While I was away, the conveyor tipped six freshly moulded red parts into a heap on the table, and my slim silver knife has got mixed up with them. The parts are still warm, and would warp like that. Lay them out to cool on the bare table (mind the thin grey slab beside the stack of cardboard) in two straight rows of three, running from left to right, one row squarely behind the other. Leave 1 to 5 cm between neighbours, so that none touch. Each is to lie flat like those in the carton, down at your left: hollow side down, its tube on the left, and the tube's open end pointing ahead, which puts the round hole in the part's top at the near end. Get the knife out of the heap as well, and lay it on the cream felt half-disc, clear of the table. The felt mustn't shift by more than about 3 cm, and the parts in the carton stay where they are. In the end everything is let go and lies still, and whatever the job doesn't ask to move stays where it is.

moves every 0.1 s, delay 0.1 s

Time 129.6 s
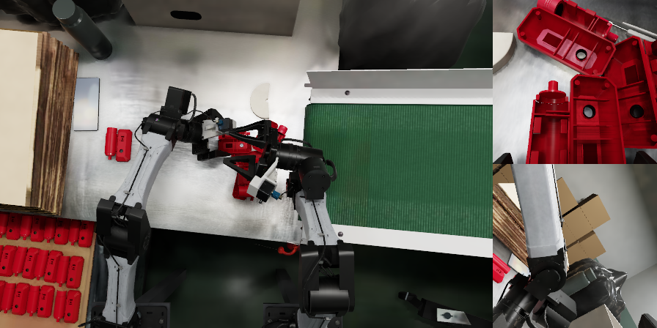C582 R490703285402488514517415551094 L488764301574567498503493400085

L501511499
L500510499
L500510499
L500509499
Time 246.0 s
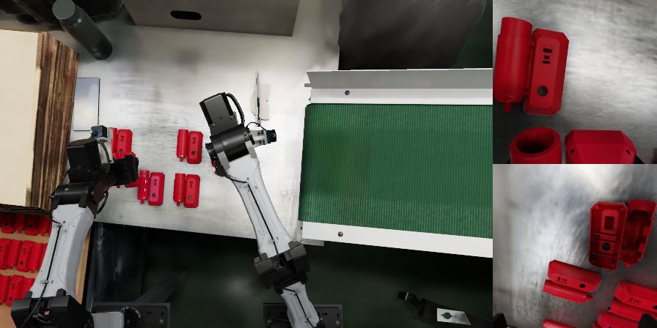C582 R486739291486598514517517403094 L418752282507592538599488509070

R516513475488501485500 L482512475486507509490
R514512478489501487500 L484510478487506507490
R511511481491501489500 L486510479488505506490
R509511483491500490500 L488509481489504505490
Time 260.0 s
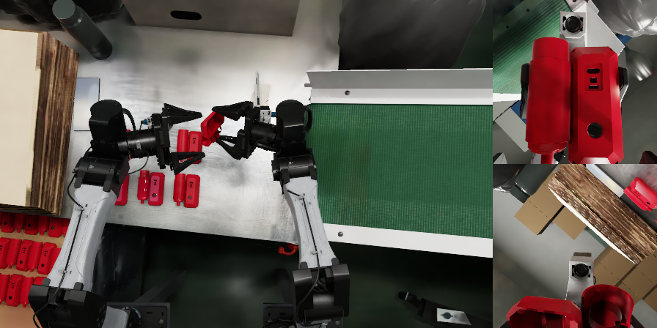C582 R481714300407523528494566425071 L478703292595523520500435576094

L510512510499496502500
L508513510499496502500
L507513510499496502500
L506513510499496502500
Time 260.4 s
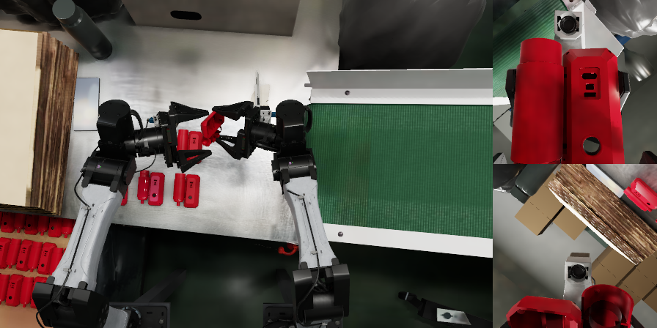C582 R481714300407523528494566425071 L481704292595523520499435576094

L507513509499496502500
L504513508499496502500
L502512508499496503500
L499511508499496503500
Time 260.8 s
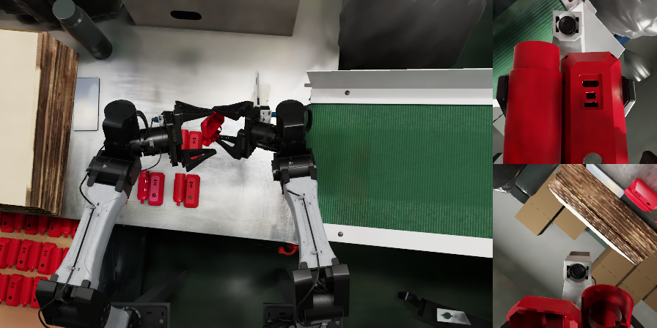C582 R481714300407523528494566425071 L483704293595523520499435576094

L498511507499496503500
L499510507499497502500
L499510507499497502500
L499509506499497502500
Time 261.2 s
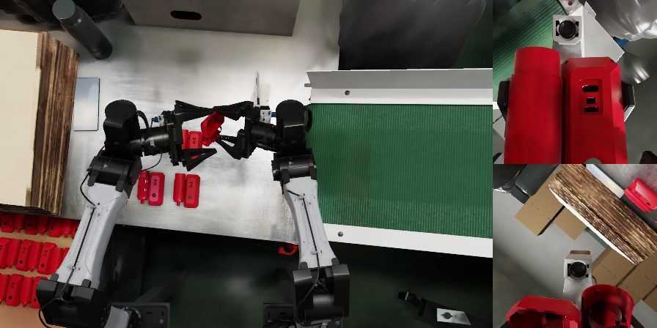C582 R481714300407523528494566425071 L483706294595524522499436577094

L499506504
L499502501
hold
hold
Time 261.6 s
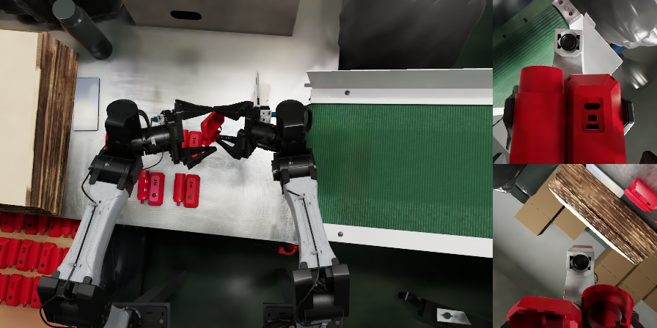C582 R481714300407523528494566425071 L483707295594525524498436577094

hold
L501498499
L501498499
L500498499
hold
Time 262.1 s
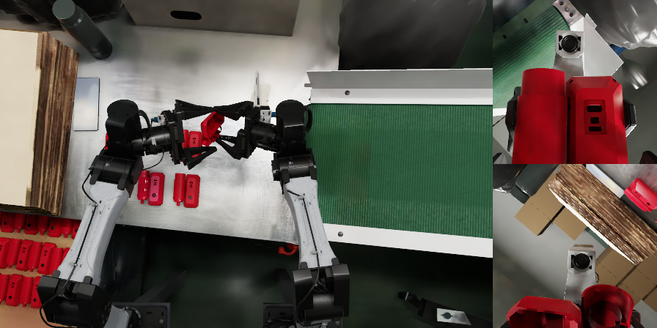C582 R481714300407523528494566425071 L483708295594525524498436577094

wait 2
L500498499501501500467
L500498499501501500467
L500498499501501500482
L500498500501501500492
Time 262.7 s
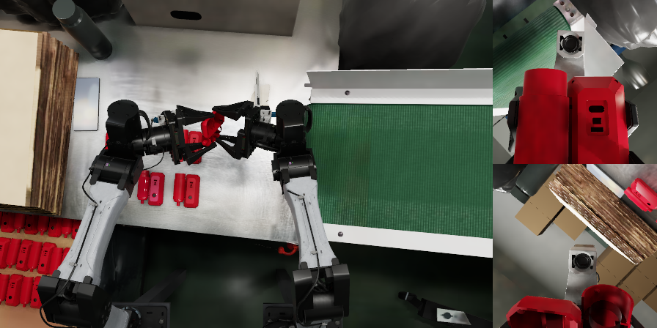C582 R481714300407523528494566425071 L483708295594526524498436577070

L500498500501501500492
L500498500501501500492
L500498500
L500498500
L500498499
L501498499
R500501500500500500525 L501498499
R500501500500500500525
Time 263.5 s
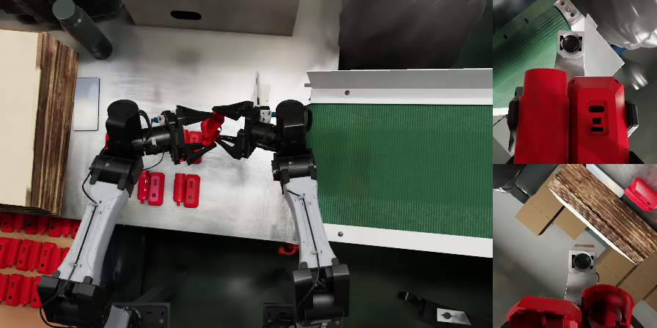C582 R481714300407523528494566425077 L483708295594526523499436577070

R500501500500500500517
R500499501
hold
hold
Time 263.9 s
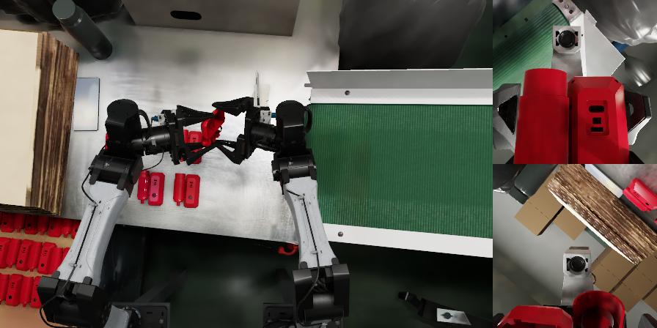C582 R481715300407523528494566425094 L483707294594525523500434576070

hold
hold
R507497499
R514496498
R525493494 L492502501501498501490
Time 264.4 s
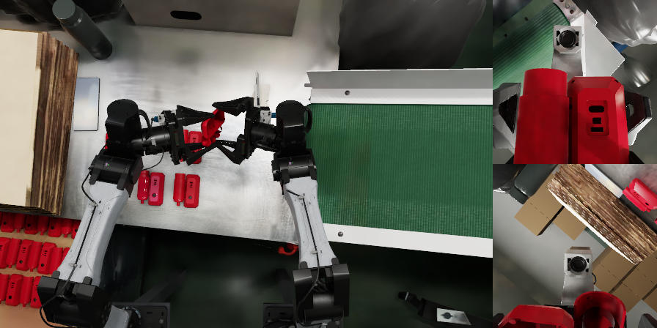C582 R482715300407523528494566425094 L483707294594525523499436576070

R533489489 L485503500504498503490
R536485484 L483511503509497507490
R535481479 L481519505514495512490
R526482479502497501500 L482525507517493516490
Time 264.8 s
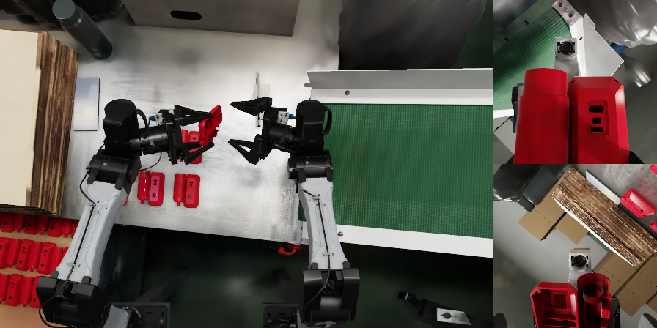C582 R493715300408524531492565425094 L481708295593526524500433574069

R518485481501496501500 L483528507520493519490
R507488484500496501500 L481525508522493521490
R502490488500496502500 L480521508524494522490
R499487491502497502500 L479517508524495523490
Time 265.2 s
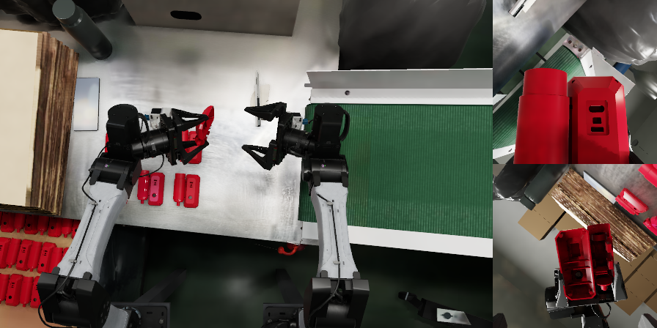C582 R499714297408525529493564424094 L477720297586539534510423563069

R500485493503498502500 L478516508524496524490
R500485494503498502500 L476515507524497525490
R500485494503498502500 L475517506523498525490
R500487495502498501500 L475516505522499526490
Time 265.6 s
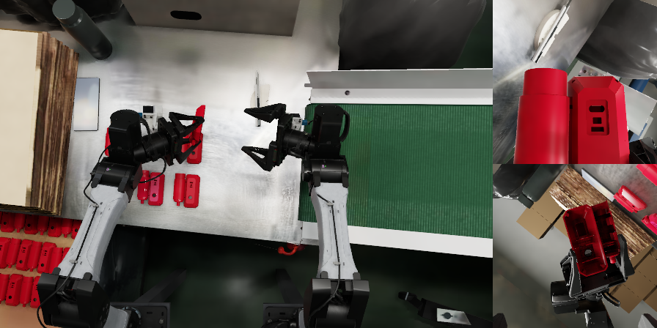C582 R499713296407524529494565424094 L473727299577548542524417551069

R500492497 L474515505522499527490
R500497499 L472514505522500527490
R500498501 L472512504521501528490
R501497502 L471511504521502528490
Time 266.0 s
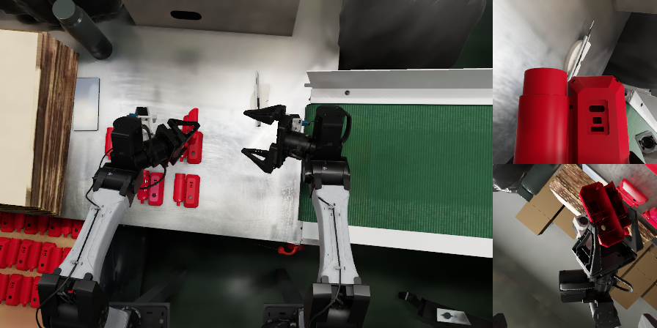C582 R499711295407523527494565424094 L466737299564559549546420538069

R501498502 L470510504520502529490
L470509503519503529490
L469508503518503530490
R500502500 L468507502517504530490
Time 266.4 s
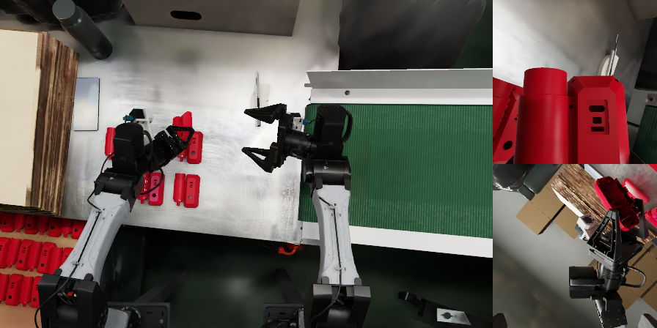C582 R499710295407523528494566425094 L460744298550568554566430526069

L468507500516505530490
L468506499515505531490
L467505499514506531490
L467504498513506531490
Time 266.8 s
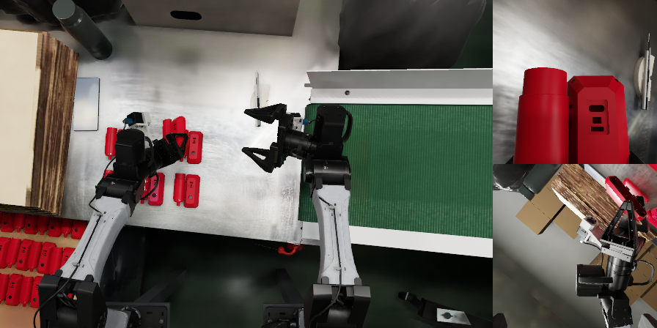C582 R499710295407523528494566425094 L453750297536574557583447516069

L467503498512507531490
L466503496510507531490
L466502495509507531490
L465501494508507532490
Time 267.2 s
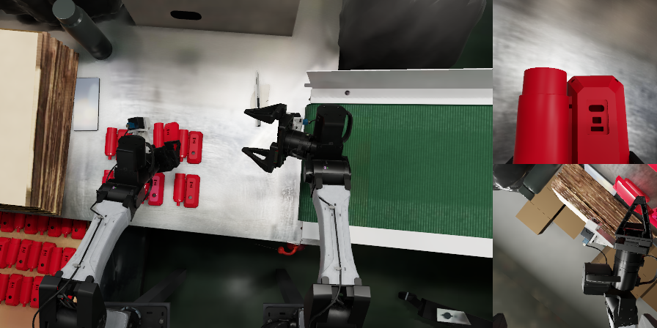C582 R499710295407523528494566425094 L445754294521579558595470506069

L465501493507507532490
L469506497507506528490
L473510501506505524490
L479509504505504518490
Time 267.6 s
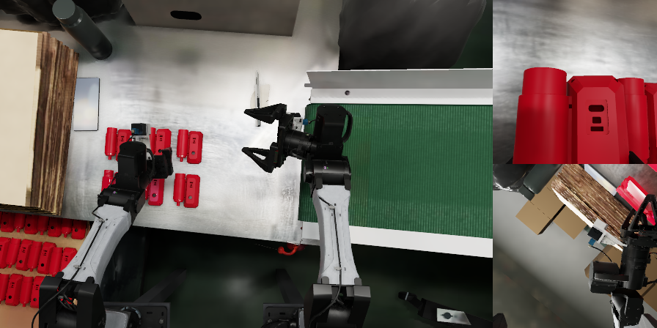C582 R499710295407523528494566425094 L438759292507581559600493498069

L484511506505502513490
L487515505503501509490
L489519503501499507490
L490516502501499506490
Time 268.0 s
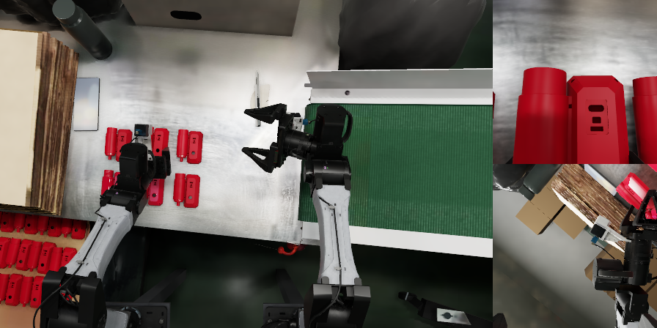C582 R499710295407523528494566425094 L437761293503579561600500495069

L490511502502498505490
L490510501502498505490
L490510501502498505490
L490513500501499505490
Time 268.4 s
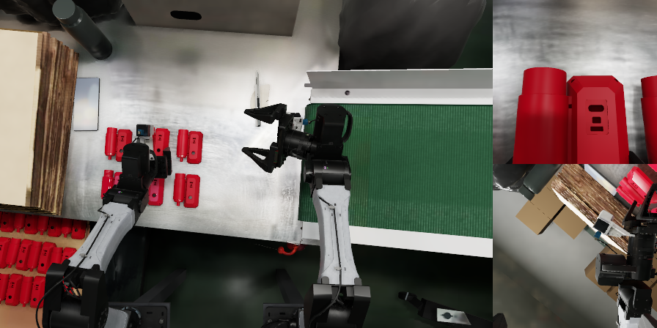C582 R499710295407523528494566425094 L437764294503579561600501495069

L491514499500499505490
L491511499500499504490
L491507499501498504490
L491505499501498504490
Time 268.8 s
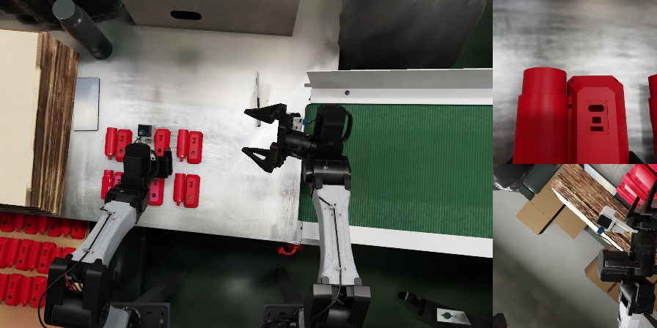C582 R499710295407523528494566425094 L437766294502579561600501494069

L491504498501498504490
L491505498500498504490
L491505497500498504490
L492504498500499504490
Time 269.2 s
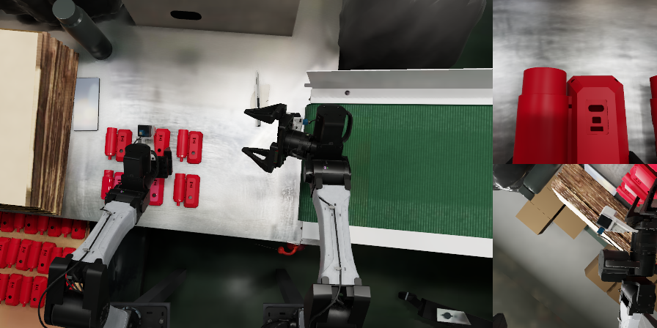C582 R499710295407523528494566425094 L436766294501579562600502495069

L493503499
L495501500
L497500501
hold
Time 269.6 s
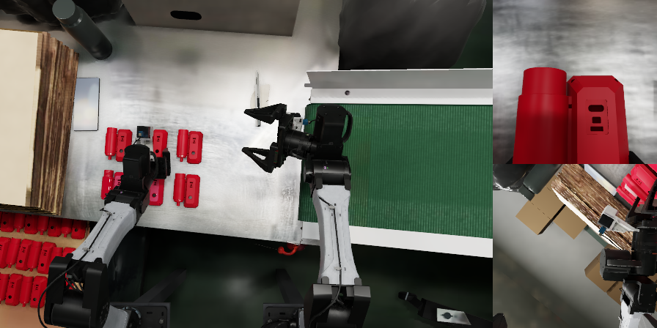C582 R499710295407523528494566425094 L434767294499579562600505496069

hold
hold
L501500500500500499518
L501500500500500499518
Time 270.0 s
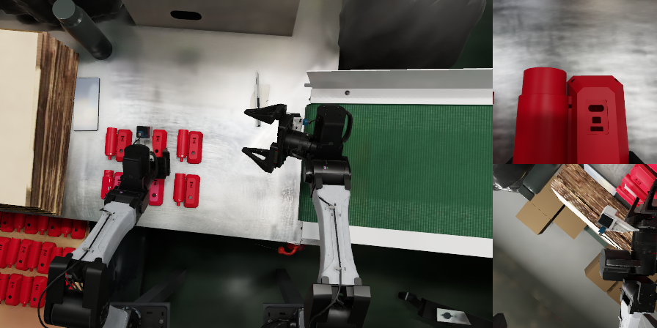C582 R499710295407523528494566425094 L434767294498579562600505496073

L501500499500500499513
hold
hold
hold
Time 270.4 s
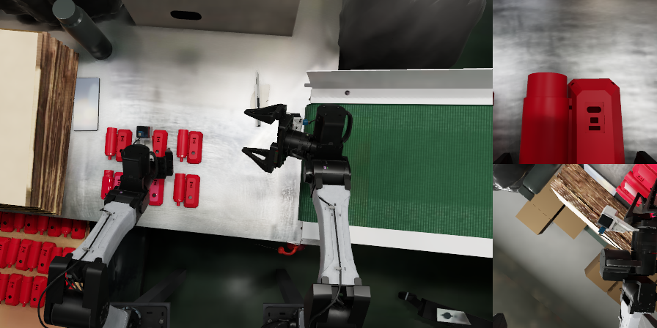C582 R499710295407523528494566425094 L434767294498579562600505496086

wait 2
L501491496
L501482493
L499467487
L496453482500499500500
L487443477498499500509
L477444471494499500509
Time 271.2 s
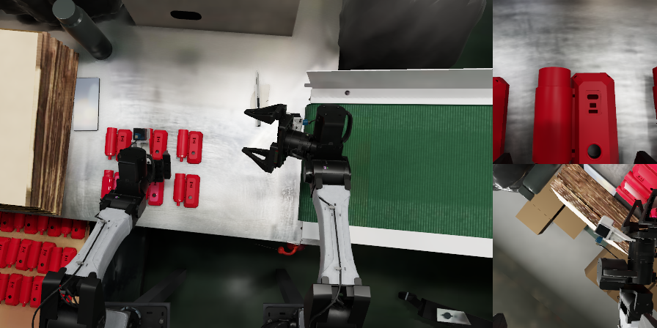C582 R499710295407523528494566425094 L434759291499578562600505496088

L469448465490499500505
L467448461488500500500
L472450454488501500500
L477452448487502499500
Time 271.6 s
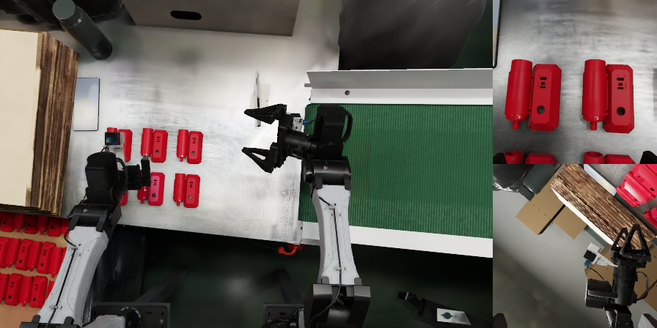C582 R499710295407523528494566425094 L421741282495582557600505501094

L482455441487503498500
L484456438487503498500
L489460437488503497500
L493463438489503497500
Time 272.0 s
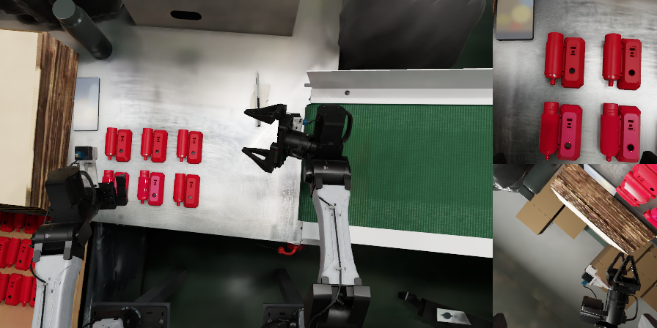C582 R499710295407523528494566425094 L414729269496586551600503502094

L499472447490503497500
L502479457492503497500
L505488471494503498500
L505492481496503498500
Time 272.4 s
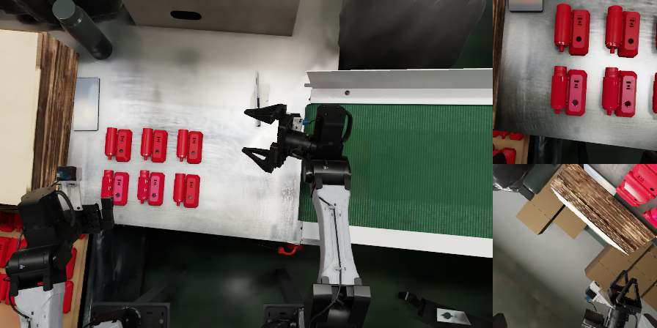C582 R499710295407523528494566425094 L412721256498589545600501502094

L505492488498503499500
L504491492
L504490494
L503489495
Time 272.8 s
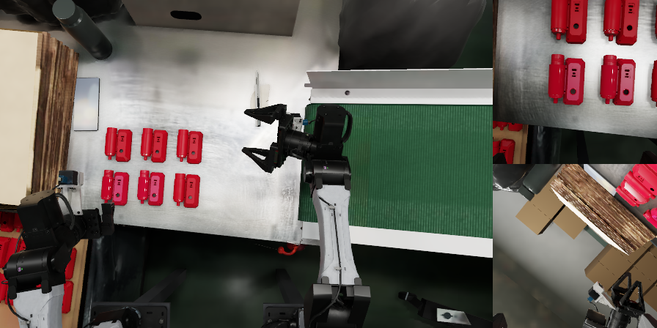C582 R499710295407523528494566425094 L412721253499591541600500501094

L503490496
L502493497
L502497498
hold
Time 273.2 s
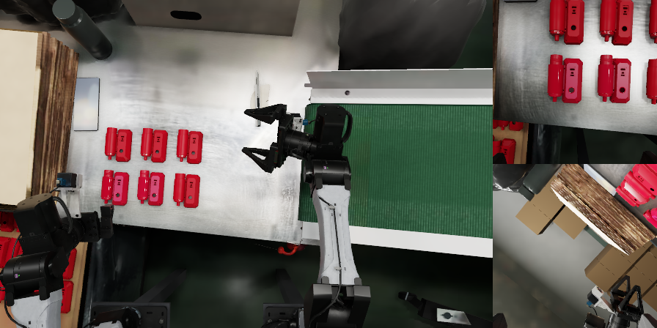C582 R499710295407523528494566425094 L413719252500590543600500500094

hold
hold
hold
hold
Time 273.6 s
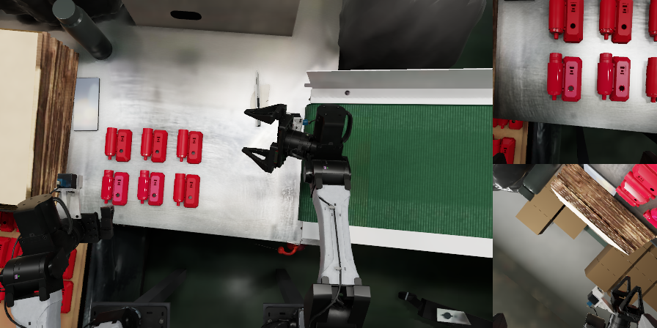C582 R499710295407523528494566425094 L413719252500591542600500500094

hold
hold
hold
hold
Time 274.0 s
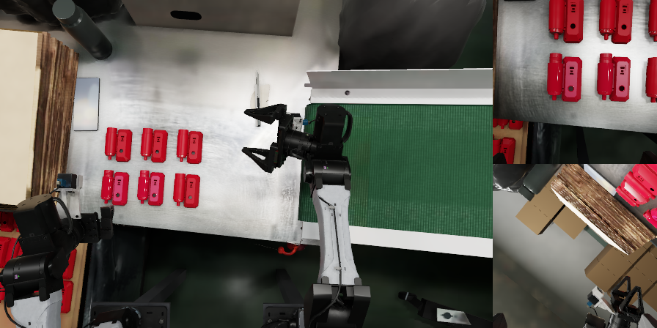C582 R499710295407523528494566425094 L413719252500591542600500500094

hold
hold
hold
hold
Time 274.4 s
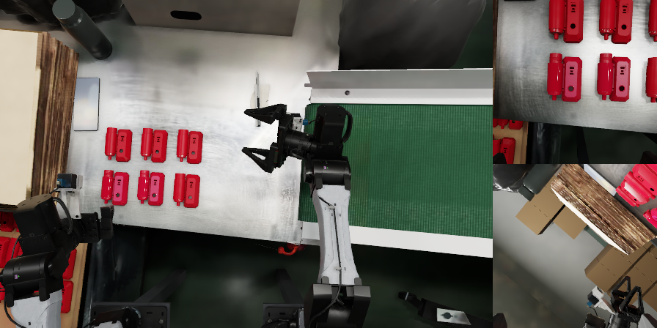C582 R499710295407523528494566425094 L413719252500591542600500500094

hold
hold
hold
hold
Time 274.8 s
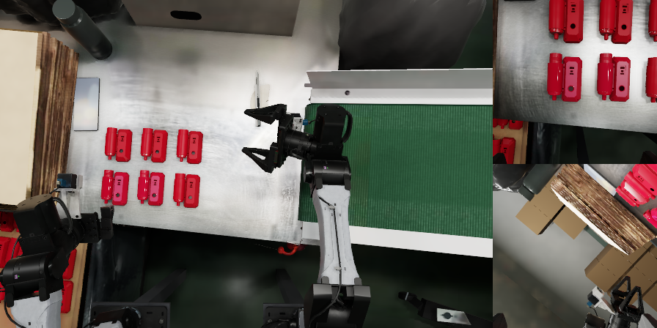C582 R499710295407523528494566425094 L413719252500591542600500500094

done
